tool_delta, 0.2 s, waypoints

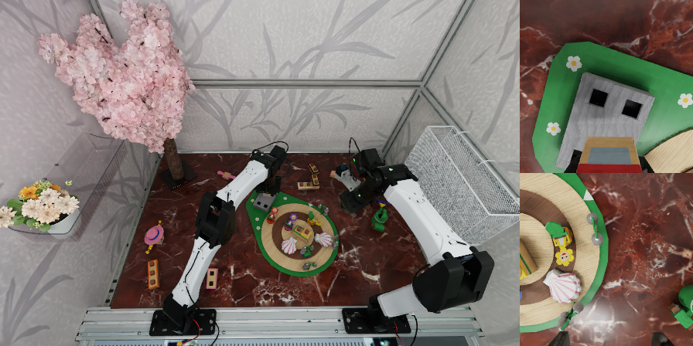R 304 684 442, -7 95 29, 89 -7 45, 54. L 34 802 578, 4 96 26, 99 0 -15, 31. Camera 882, 0 77 64, 100 0 0

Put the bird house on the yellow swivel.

R486539467492509519501 L472547432494503518469
